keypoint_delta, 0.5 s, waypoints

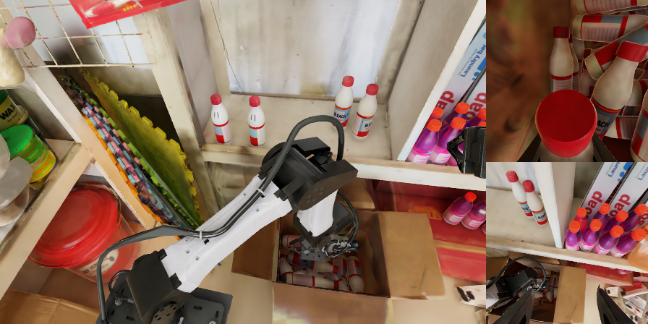R 323 359 304, 3 66 75, 100 0 -5, 60. L 126 838 371, 9 95 31, -16 32 -93, 40. Camera 1043, -7 76 64, 100 10 0

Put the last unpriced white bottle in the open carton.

R500500500504500500495500500 L500524500492503496499490519
